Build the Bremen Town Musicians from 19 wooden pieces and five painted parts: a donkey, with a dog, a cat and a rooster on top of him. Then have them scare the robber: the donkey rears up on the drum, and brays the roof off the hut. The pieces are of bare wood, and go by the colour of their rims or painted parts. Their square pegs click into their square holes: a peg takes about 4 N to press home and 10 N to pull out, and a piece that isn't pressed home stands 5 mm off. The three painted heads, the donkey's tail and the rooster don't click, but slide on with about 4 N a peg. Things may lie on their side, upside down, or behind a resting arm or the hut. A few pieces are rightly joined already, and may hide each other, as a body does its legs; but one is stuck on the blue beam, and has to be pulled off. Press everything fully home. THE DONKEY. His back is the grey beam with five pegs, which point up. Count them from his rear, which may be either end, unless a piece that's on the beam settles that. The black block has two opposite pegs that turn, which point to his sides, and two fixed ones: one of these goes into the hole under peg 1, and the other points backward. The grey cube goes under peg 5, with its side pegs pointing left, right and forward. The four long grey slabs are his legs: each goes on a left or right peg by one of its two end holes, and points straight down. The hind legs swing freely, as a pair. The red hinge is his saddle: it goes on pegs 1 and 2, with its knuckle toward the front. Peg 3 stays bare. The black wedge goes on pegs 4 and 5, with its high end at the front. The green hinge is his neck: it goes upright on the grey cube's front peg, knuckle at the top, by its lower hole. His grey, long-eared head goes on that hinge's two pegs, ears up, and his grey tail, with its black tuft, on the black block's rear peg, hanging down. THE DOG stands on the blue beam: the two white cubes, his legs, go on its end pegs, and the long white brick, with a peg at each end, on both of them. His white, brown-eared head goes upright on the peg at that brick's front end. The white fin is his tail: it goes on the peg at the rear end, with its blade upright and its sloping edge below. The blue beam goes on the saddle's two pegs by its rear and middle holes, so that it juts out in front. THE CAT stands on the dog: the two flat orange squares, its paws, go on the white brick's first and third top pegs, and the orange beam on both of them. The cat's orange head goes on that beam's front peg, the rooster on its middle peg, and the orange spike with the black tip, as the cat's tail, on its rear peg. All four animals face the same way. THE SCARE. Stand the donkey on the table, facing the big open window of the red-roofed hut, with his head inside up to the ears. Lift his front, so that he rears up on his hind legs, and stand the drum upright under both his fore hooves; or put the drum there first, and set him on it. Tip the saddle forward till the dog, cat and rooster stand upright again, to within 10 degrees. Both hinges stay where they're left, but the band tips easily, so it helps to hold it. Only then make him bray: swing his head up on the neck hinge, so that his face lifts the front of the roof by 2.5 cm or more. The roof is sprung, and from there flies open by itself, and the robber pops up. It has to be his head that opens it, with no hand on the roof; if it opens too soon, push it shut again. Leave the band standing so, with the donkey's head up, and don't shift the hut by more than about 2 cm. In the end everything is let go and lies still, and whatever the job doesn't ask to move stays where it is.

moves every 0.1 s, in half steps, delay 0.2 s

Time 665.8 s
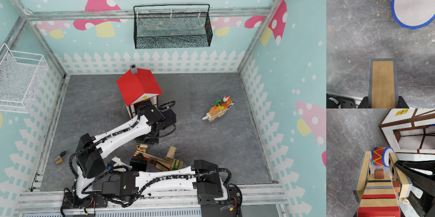C559 R479707316503560580520421558031 L479712334475596507597525499031

R506542493499490469490 L515500518516486473490
R506544493497490467490 L511506517514486472490
R506542493499490469490 L513502517514486472490
R506538493498492471490 L515498518514488474490
R506532493499494477490 L518494518513492476490
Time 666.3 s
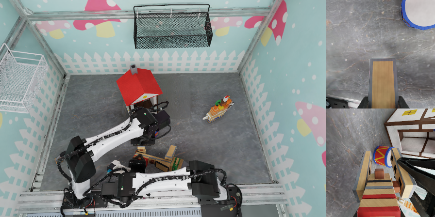C559 R479710315506559580509420559031 L476714333480598509598519507031

R506530493498494479490 L520492521513494480490
R506528493498496481490 L520490521512496482490
R506526493498496483490 L518488520510498482490
R506526493500496484490 L518488520510498484490
R506526493499496485490 L518488518510498484490
